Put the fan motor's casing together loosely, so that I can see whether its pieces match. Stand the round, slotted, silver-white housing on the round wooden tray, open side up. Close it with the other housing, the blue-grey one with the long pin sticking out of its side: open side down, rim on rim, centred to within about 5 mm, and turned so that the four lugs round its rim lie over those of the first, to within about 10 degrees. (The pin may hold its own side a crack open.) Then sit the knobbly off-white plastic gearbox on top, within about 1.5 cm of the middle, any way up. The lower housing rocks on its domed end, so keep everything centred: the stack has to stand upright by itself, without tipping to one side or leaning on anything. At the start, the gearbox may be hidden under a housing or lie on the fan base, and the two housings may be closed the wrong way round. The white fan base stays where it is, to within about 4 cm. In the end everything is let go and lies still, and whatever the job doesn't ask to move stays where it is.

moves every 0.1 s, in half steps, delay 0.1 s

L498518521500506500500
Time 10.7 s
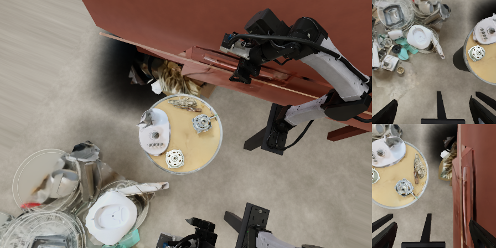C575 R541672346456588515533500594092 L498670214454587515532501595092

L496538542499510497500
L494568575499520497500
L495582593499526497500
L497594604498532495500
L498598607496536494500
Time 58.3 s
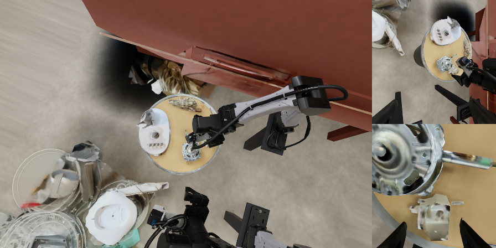C575 R522739299480598492464500593067 L498676238475582552531456584092

R503516499
R504516500
R504516500
R504516500
R503512499
R502506501
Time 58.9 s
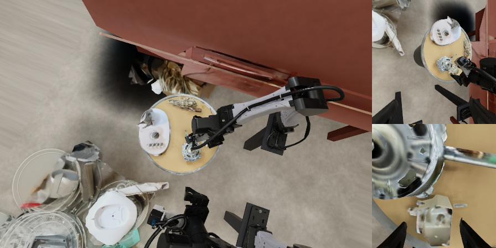C575 R523741299482598492464501593067 L498676238475582552531456584092

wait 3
R500502500
R502506501
R502506501500500500460
R502504501500500500460
R504504501500500500478
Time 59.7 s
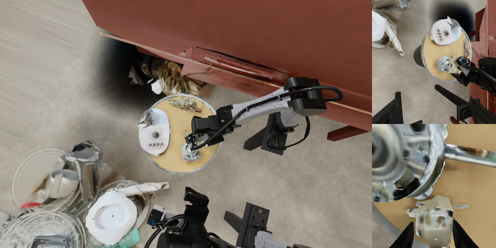C575 R523742299482598493464501593046 L498676238475582552531456584092

R504504501500500500482
R502504501500500500482
R502504501500500500482
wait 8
R502482501
R502460501
R500420500
R488378497500500506490
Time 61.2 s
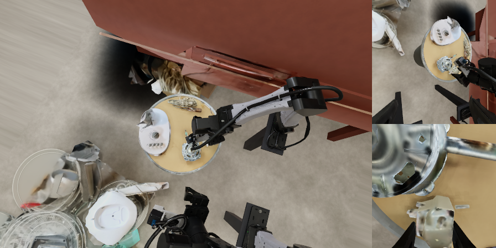C575 R526741300487599493464502593043 L498676238475582552531456584092

R444344478497498518490
R419330459496496522490
R412390439497496518490
R413456431497498512490
R444514445
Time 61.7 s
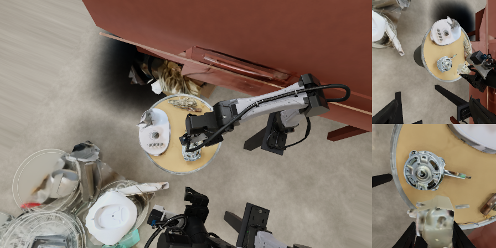C575 R517719293483598492461501592043 L498676238475582552531456584092

R463524464
R473500481500504506490
R478484489499502508490
R481480493499502508490
R481480494499500508490
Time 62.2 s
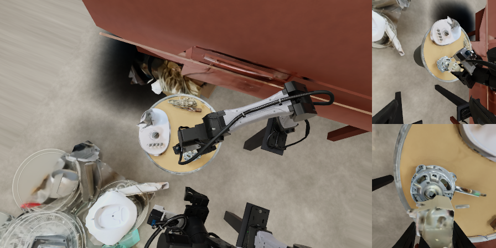C575 R513724288486599493462501592043 L498676238475582552531456584092

R481480493499500508490
R483480493499500508490
R485482494499500508490
R489486496
R494490498
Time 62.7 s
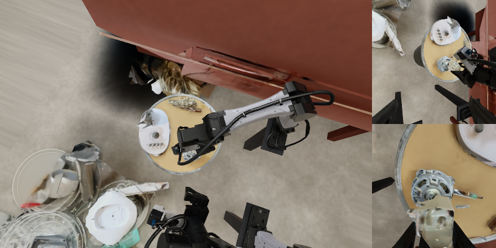C575 R511723287484598493462501592043 L498676238475582552531456584092

R496492499
R498494499
R500496500
R500496500
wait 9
R495496491
R491496486501500503490
R491496486
R490502487
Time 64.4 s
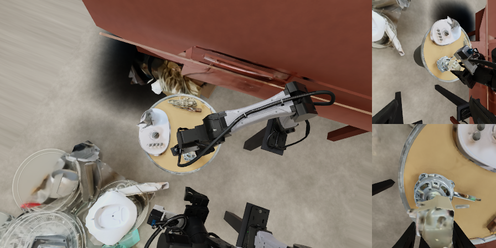C575 R510721286481598492461500592043 L498676238475582552531456584092

R489506489
R490514492
R495524496
R497530501
R501536503502502494490
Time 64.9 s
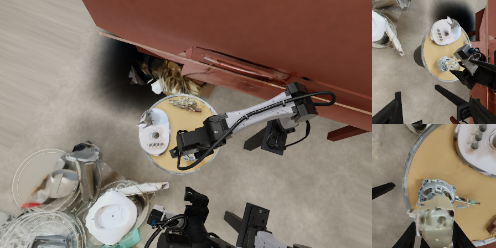C575 R508720284478597492461499592043 L498676238475582552531456584092

R504540501503502493490
R511544504504500491490
R517546507505500487490
R519546507505500487490
R519544507503500486490
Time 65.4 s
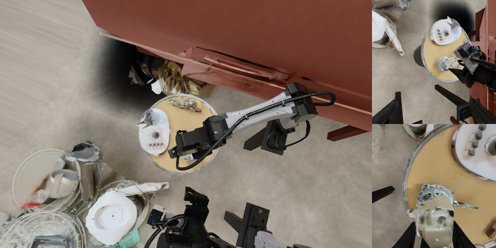C575 R506719283475596491462498592043 L498676238475582552531456584092

R519544506503500486490
R517542505503500486490
R517542505503500486490
R516536504503500488490
R511526504502500490490
R506512502
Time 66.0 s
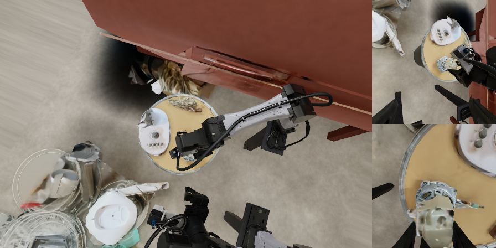C575 R508724284479598493462499592043 L498676238475582552531456584092

hold
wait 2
R502502501
R502506501
R500506500500500500523
R500504500500500500523
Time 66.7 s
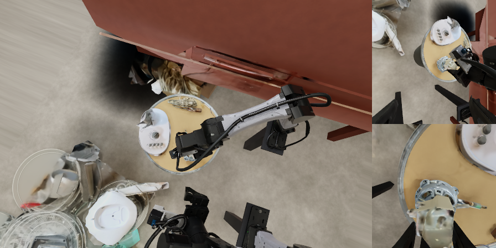C575 R509725284481598493462499592049 L498676238475582552531456584092

R499502502500500500517
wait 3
R502486501
R506472502
R511438504
R506402502500500506500
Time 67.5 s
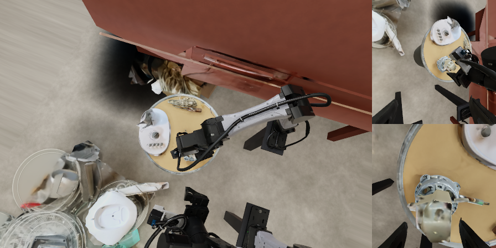C575 R511725285485599495462499592065 L498676238475582552531456584092

R496366500496500516500
R492346499494500521500
R492358499494500521500
R492380499494500519500
R492420499496500516500
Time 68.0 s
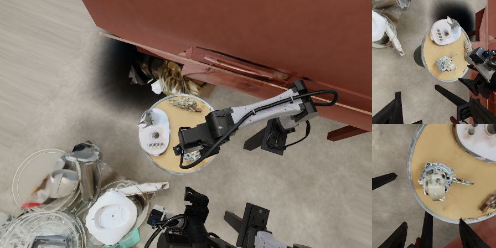C575 R514708286487599495462500592065 L498676238475582552531456584092

R490444498497500514500
R492458499497500514500
R492460499497500512500
R492462499497500512500
R493460497497500512500
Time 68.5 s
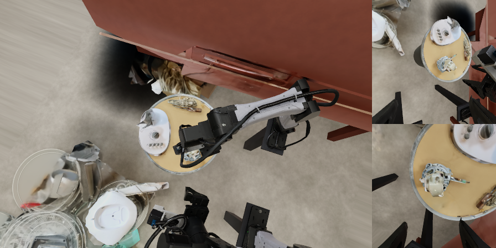C575 R514704286486599495462499592065 L498676238475582552531456584092

R494466498497500512500
R498474499497500507500
R499484502
R500496500
hold
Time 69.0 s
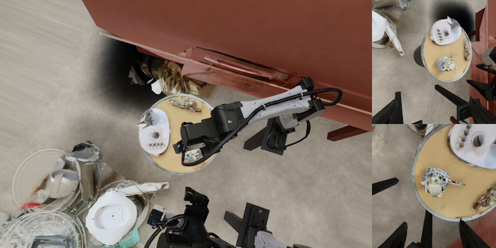C575 R513699285480598493462499592065 L498676238475582552531456584092

hold
hold
hold
hold
hold
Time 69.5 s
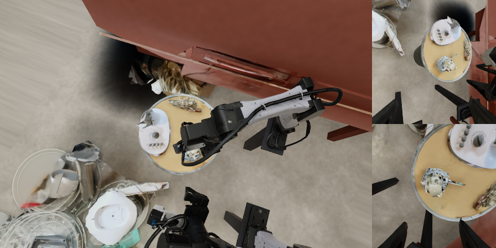C575 R513699285480598493462499592065 L498676238475582552531456584092

hold
hold
hold
hold
hold
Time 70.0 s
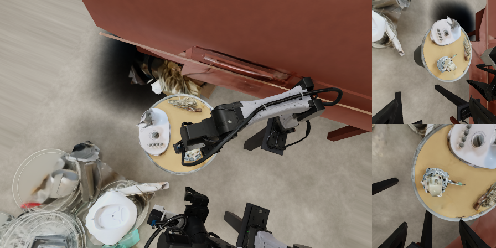C575 R513699285480598493462499592065 L498676238475582552531456584092

hold
hold
hold
hold
hold
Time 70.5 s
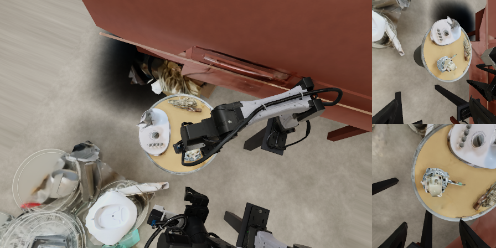C575 R513699285480598493462499592065 L498676238475582552531456584092

done
